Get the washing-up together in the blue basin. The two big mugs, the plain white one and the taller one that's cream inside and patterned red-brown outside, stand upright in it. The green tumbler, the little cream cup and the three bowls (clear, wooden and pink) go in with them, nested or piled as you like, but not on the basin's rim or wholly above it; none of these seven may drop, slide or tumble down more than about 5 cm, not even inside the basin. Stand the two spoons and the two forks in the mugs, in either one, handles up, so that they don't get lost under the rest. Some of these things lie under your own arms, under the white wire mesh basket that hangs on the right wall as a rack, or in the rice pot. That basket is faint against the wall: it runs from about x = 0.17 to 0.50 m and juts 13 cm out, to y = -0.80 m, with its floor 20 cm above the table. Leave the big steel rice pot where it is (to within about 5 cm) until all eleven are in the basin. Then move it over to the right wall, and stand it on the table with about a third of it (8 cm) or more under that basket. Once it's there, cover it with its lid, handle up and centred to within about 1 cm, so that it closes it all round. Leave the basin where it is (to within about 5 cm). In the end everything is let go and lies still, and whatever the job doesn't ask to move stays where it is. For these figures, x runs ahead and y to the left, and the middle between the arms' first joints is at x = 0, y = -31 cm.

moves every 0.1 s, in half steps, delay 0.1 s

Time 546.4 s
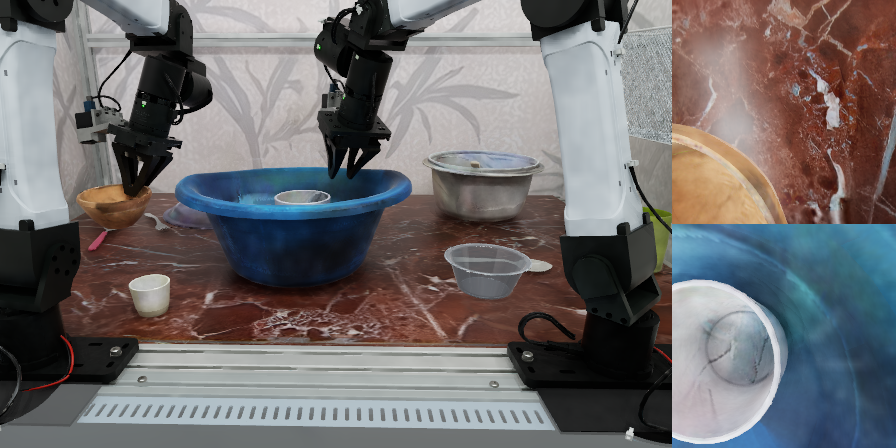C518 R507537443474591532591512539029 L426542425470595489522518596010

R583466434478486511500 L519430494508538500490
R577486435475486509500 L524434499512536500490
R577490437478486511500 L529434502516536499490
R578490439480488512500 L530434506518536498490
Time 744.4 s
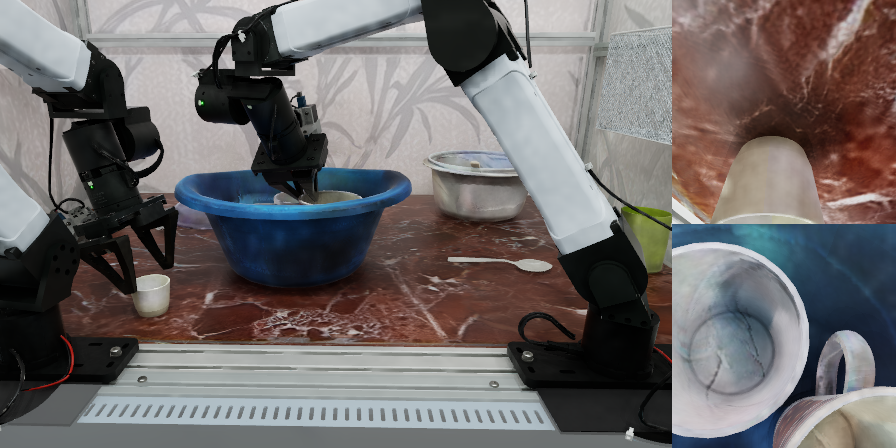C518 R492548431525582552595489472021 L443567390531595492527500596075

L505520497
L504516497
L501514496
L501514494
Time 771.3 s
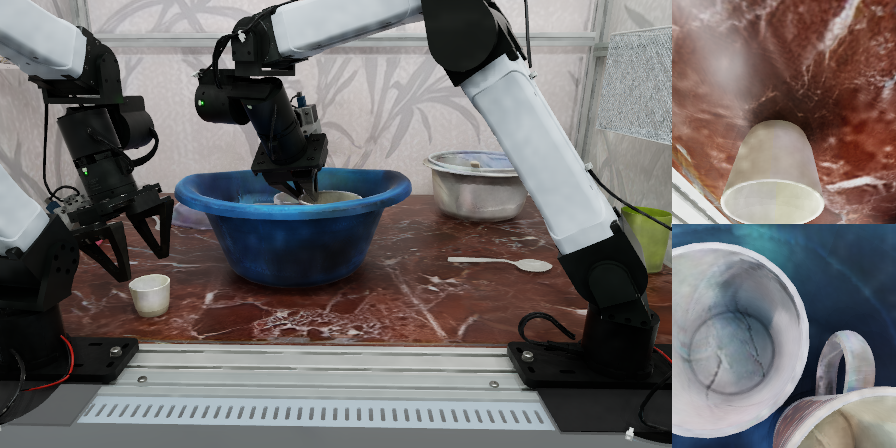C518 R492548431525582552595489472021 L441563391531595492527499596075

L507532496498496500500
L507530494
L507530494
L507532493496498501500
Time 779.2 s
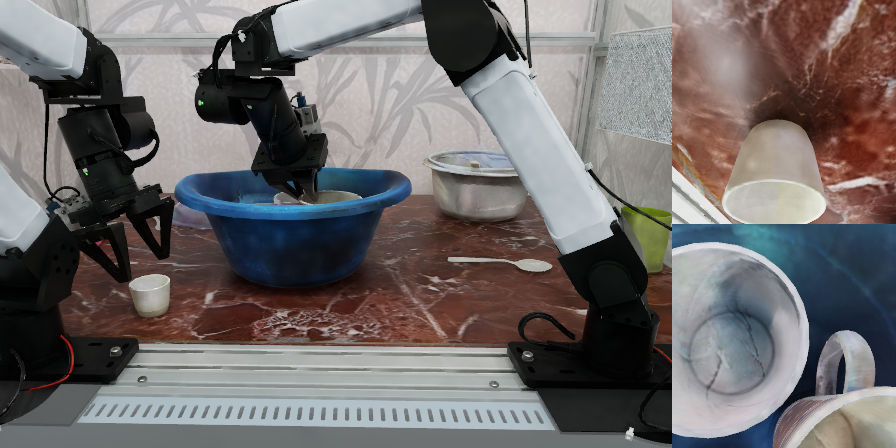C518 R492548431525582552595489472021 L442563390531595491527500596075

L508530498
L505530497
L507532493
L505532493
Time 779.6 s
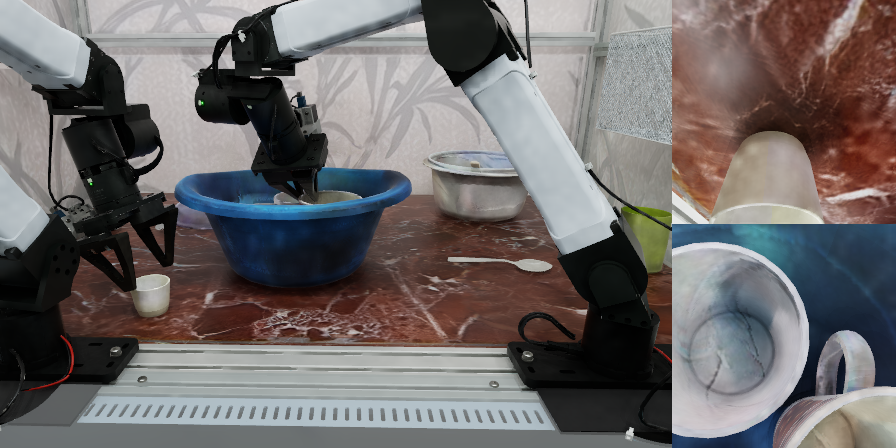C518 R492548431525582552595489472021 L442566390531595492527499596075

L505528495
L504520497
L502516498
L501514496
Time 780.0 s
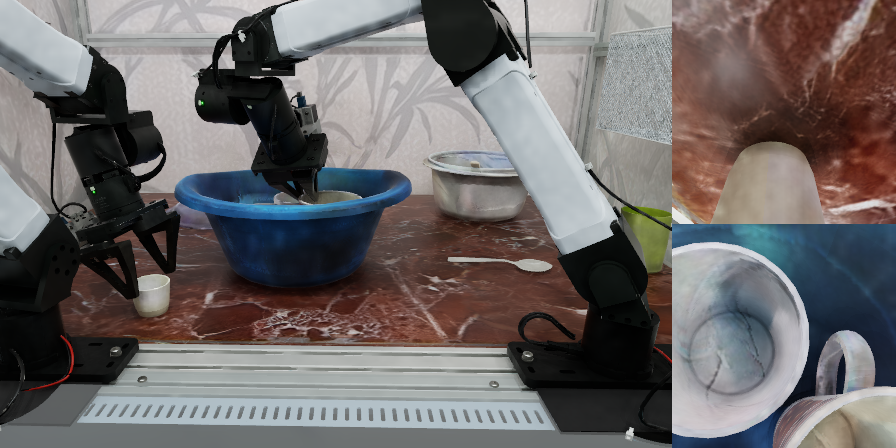C518 R492548431525582552595489472021 L443567390531595493527499596075

L501514494
L500514492494498501500
L499512494
L500508498
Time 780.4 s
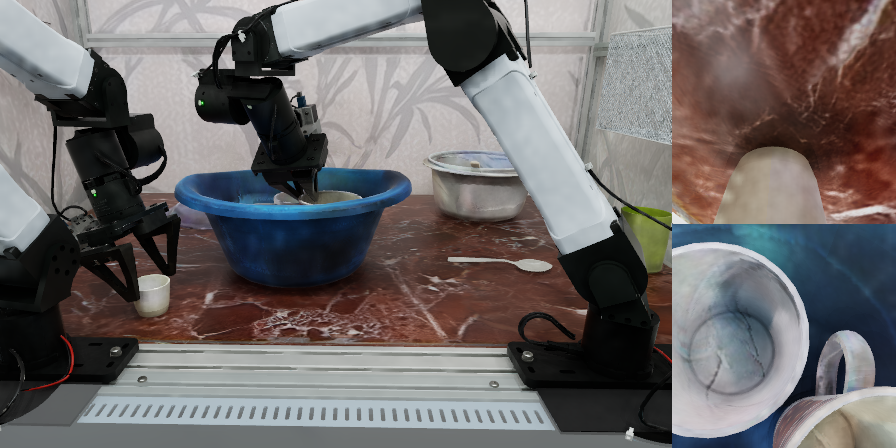C518 R492548431525582552595489472021 L443569390531595491526501596075

hold
hold
hold
hold
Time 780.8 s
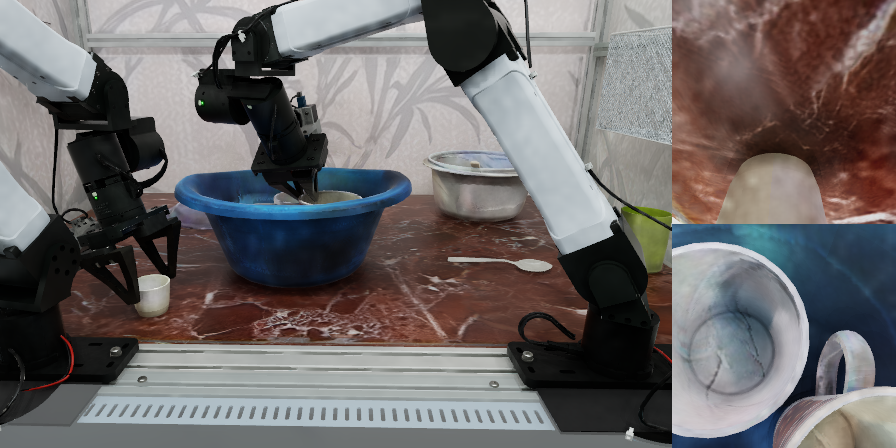C518 R492548431525582552595489472021 L443569390531595491526501597075

hold
L491476496498502500500
L484454493496504501500
L482434500498502500500
L481424508504502499500
L486446503
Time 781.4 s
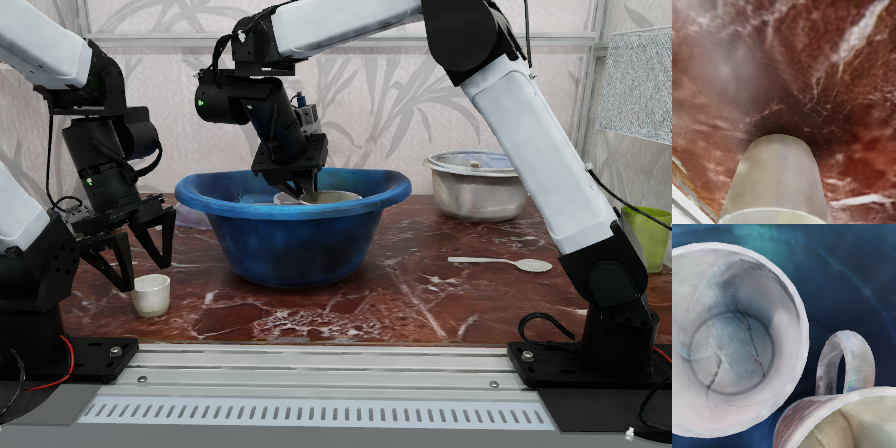C518 R492548431525582552595489472021 L441562391531595491524501597075

L490470492
L496486489498506500500
L497488495
L498488498
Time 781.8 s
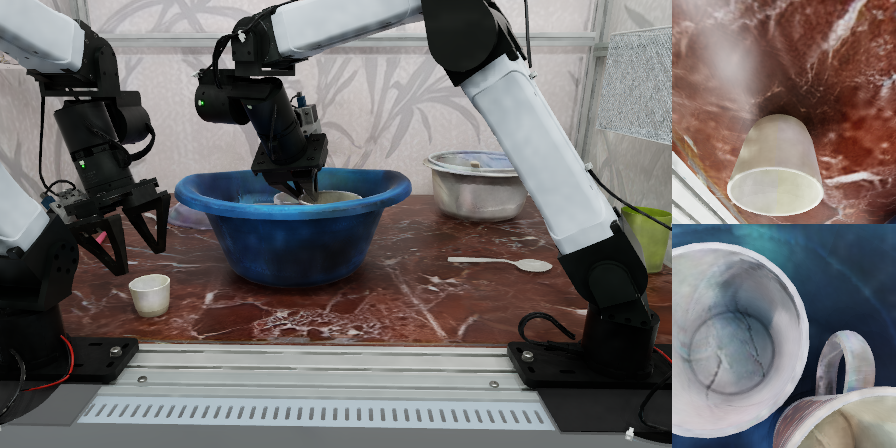C518 R492548431525582552595489472021 L440560390531595490525502597075

L498488500
L498488502
L499490504
L500496502
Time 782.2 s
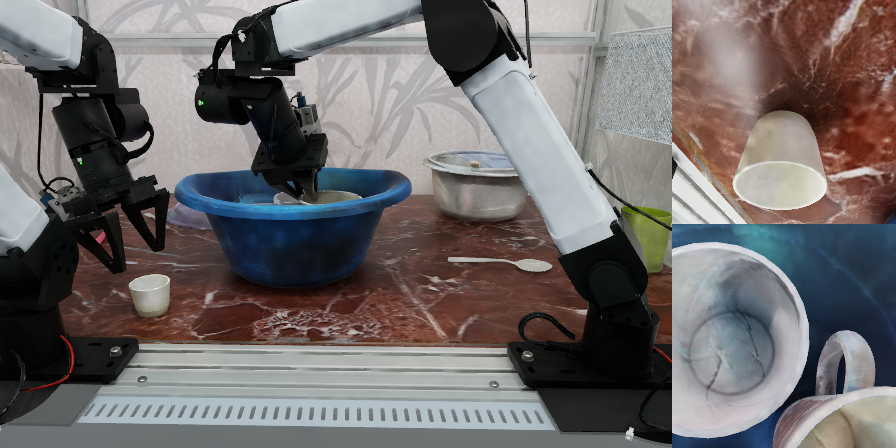C518 R492548431525582552595489472021 L440558390531595490527501596075

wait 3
L507518503
L511532504502498500500
L513542503
L511542502
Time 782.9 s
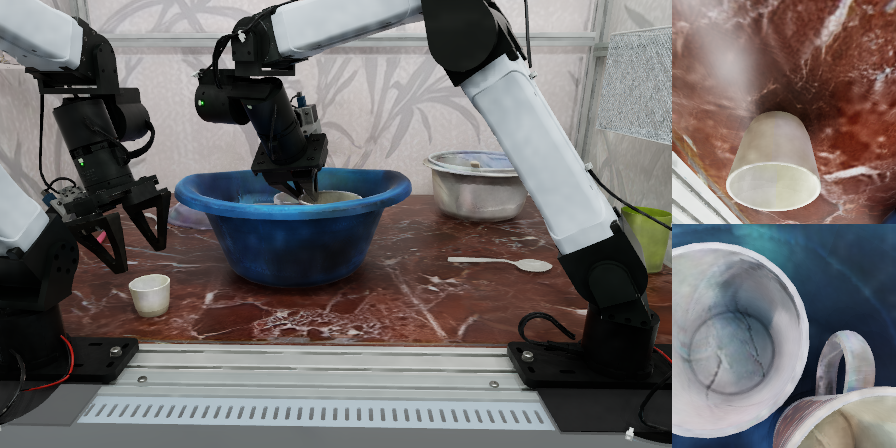C518 R492548431525582552595489472021 L441561390531595491528500596075

L511536504
L509532502
L508532498
L507530496
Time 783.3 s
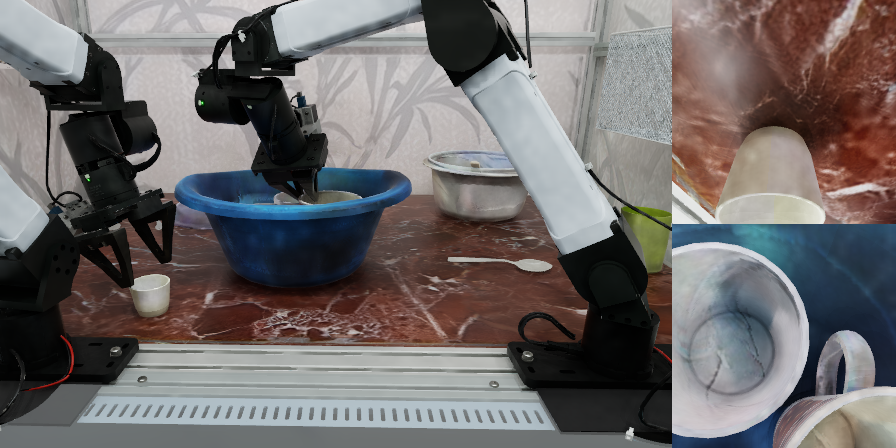C518 R492548431525582552595489472021 L442564390531595492527499596075

L507530496496496501500
L507530496
L505526495
L503520495
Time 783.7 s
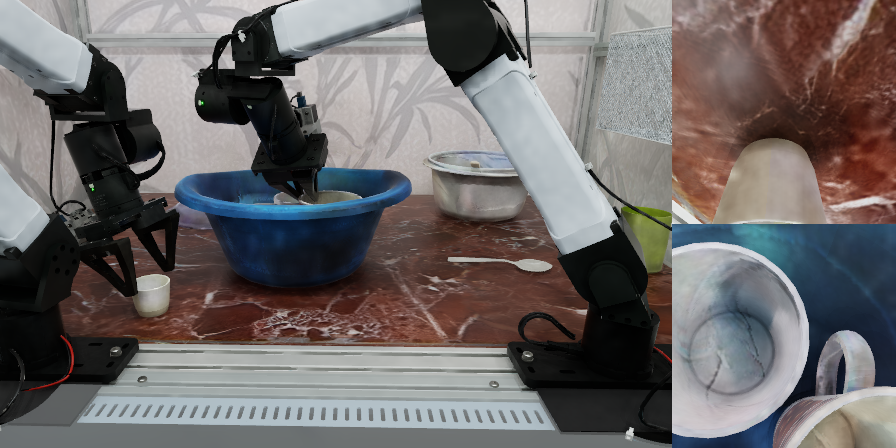C518 R492548431525582552595489472021 L443567390531595491527500596075

L502514498
L502514498
L501514496
L501510496
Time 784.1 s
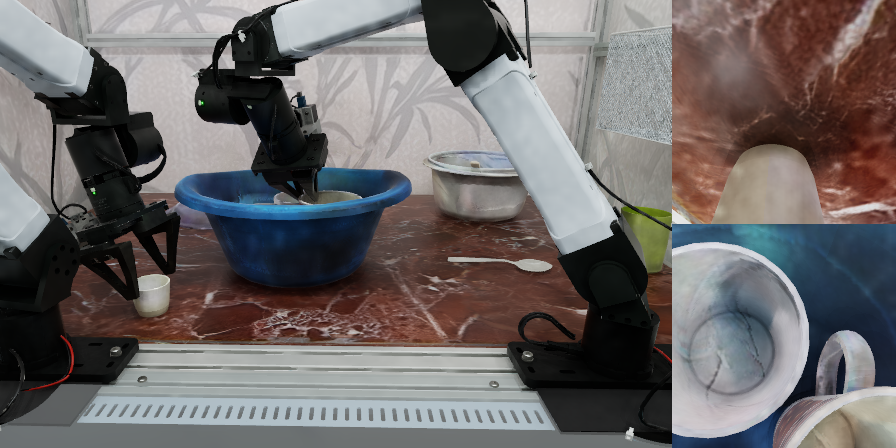C518 R492548431525582552595489472021 L443568390531595491526500596075

L502506498
hold
hold
hold
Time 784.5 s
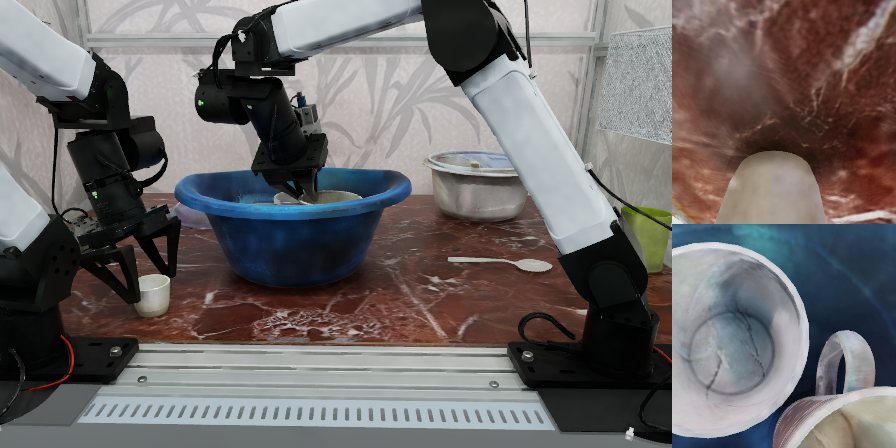C518 R492548431525582552595489472021 L443569390531595491525501597075

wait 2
L491478496498504500500
L484454493496504501500
L482434500
L480424510504502499500
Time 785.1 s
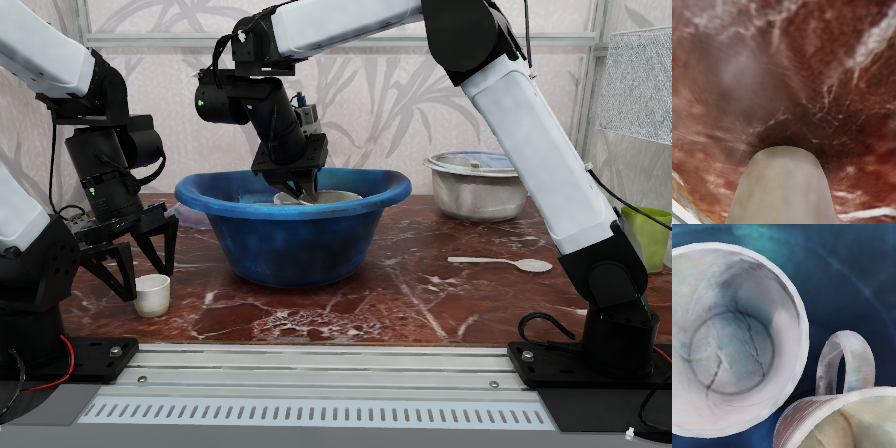C518 R492548431525582552595489472021 L442565390530595490525502597075

L484446503
L490470492
L496484489
L497488495
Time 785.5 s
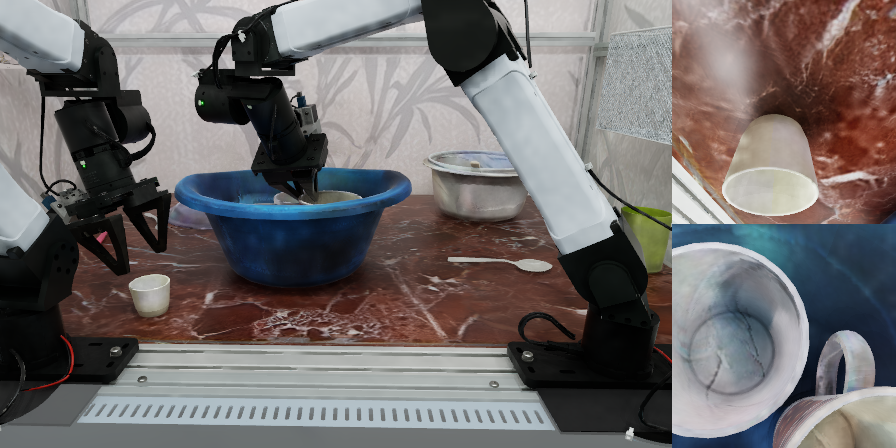C518 R492548431525582552595489472021 L441560390531595490525502597075

L498488498
L498488500
L498488502
L499490504
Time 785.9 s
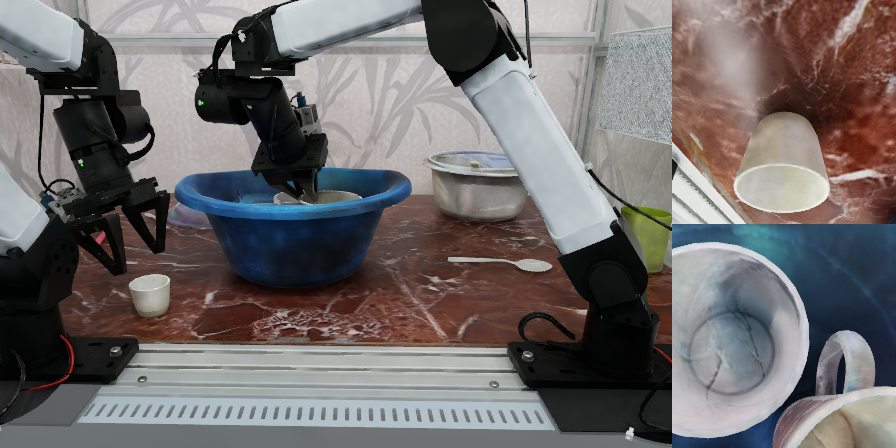C518 R492548431525582552595489472021 L440559390531595490526502597075

L498496502
hold
hold
hold
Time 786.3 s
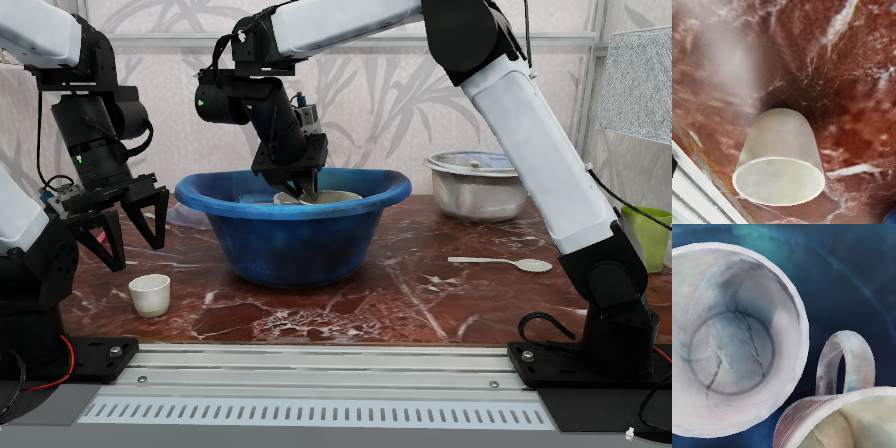C518 R492548431525582552595489472021 L440558390531595491527501596075

hold
L507518503
L511532504502498500500
L513542505
L513542503
L511536504
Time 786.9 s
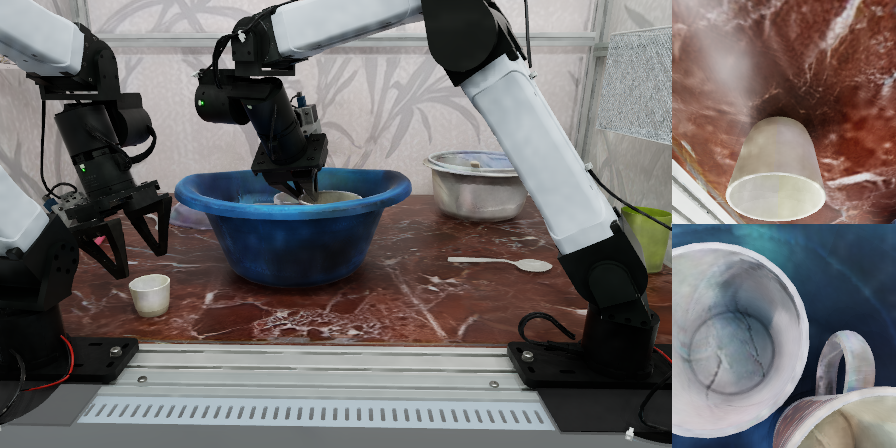C518 R492548431525582552595489472021 L441562390531595491527500596075

L511532502
L507530496
L507530496
L507528494496498501500
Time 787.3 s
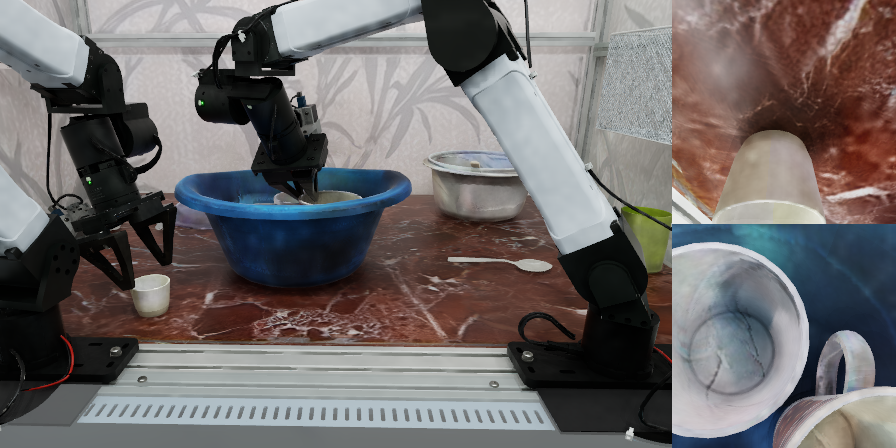C518 R492548431525582552595489472021 L442565390531595492527499596075

L507528494
L505526495
L503522495
L503516495
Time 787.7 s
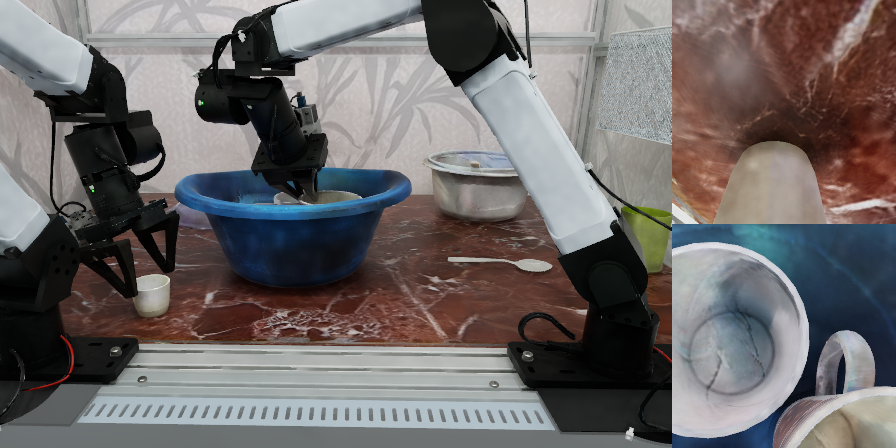C518 R492548431525582552595489472021 L443567390531595492527500596075

L503514495
L503514493
L503514493
L501510494
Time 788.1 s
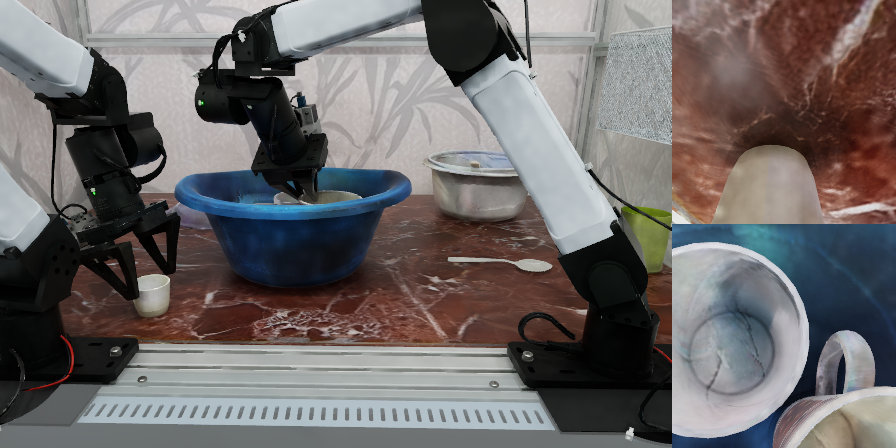C518 R492548431525582552595489472021 L443568390531595491527500596075

L500506498
hold
hold
hold
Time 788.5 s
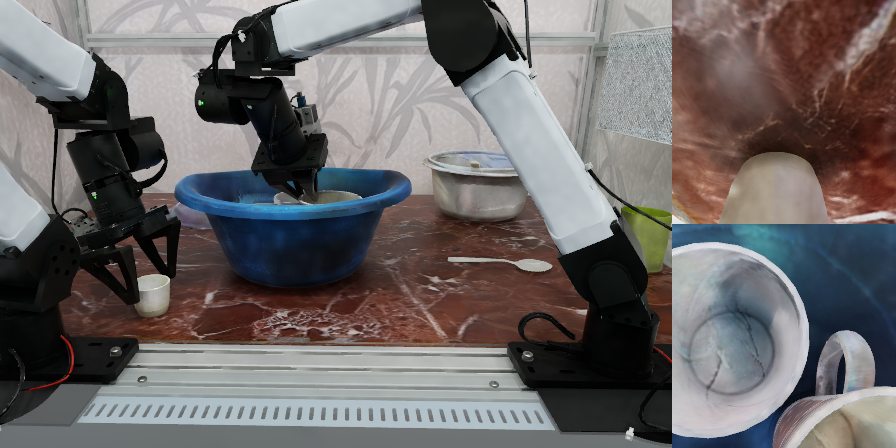C518 R492548431525582552595489472021 L443569390531595491526501597075

hold
L493476497498502500500
L485454495496504501500
L482434500498502500500
L481424508502502500500
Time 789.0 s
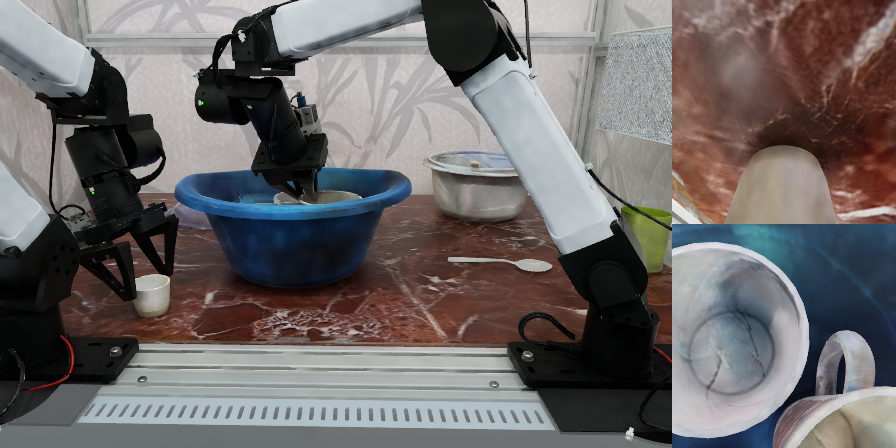C518 R492548431525582552595489472021 L442565390530595490525502597075

L486446501
L491470494
L496486489
L496488493
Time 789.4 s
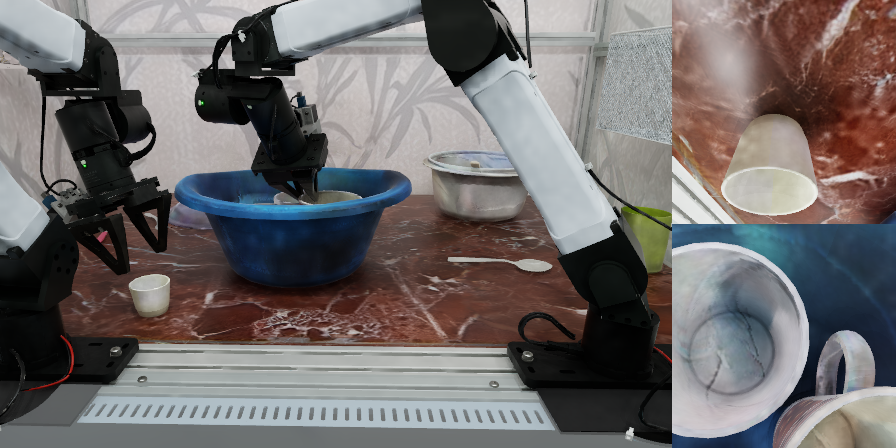C518 R492548431525582552595489472021 L441560391531595490525502597075

L497488496
L498488500
L498488502
L501492504
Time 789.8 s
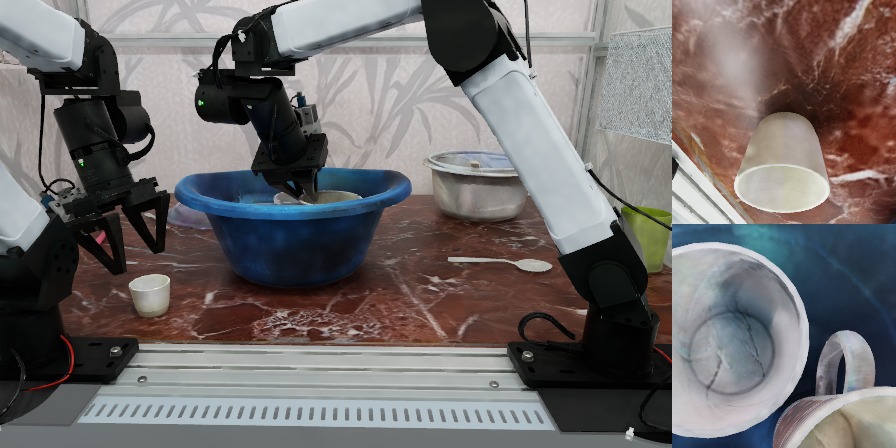C518 R492548431525582552595489472021 L440559390531595489526503596075

L500496502
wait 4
L507518503502498500500
L511530504
L513542503504496499500
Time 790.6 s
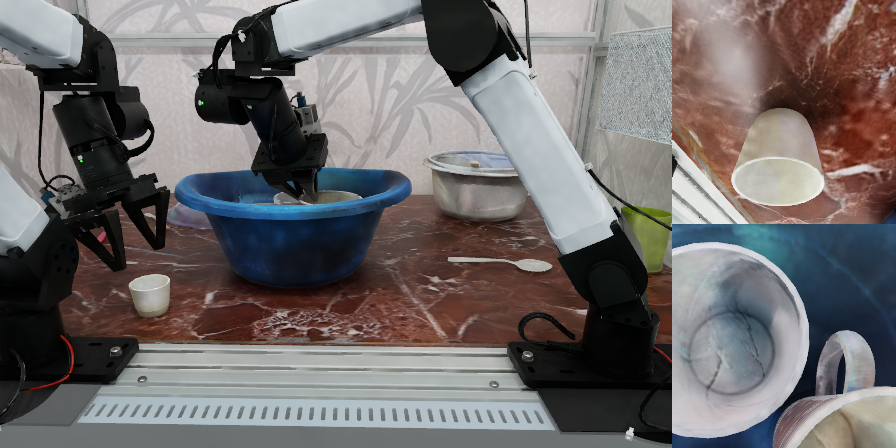C518 R492548431525582552595489472021 L440559391531595491527501596075

L511542502
L511538502
L509530502502496500500
L508530498
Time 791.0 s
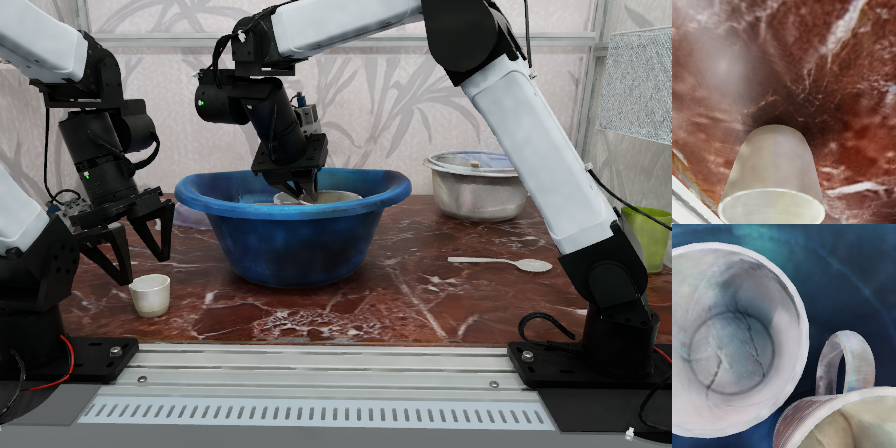C518 R492548431525582552595489472021 L442564391531595492527500596075

L507530496498498500500
L507530494
L507530493
L505528493
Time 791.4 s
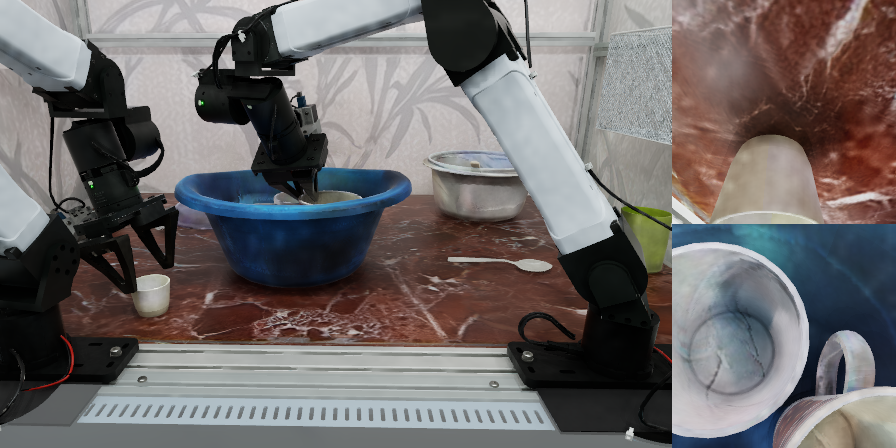C518 R492548431525582552595489472021 L443566390531595492527499596075

L503522493
L503516495
L501514496
L501514494
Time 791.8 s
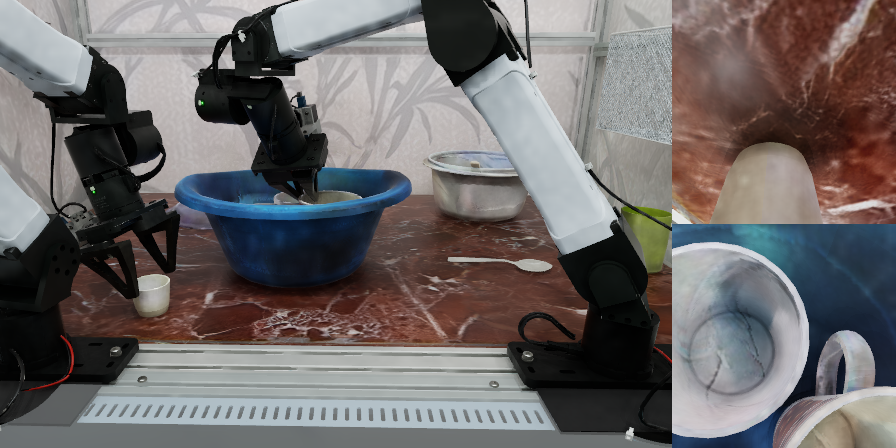C518 R492548431525582552595489472021 L443567391531595493527499596075

L501514494494498501500
L501512494
L501508496
hold
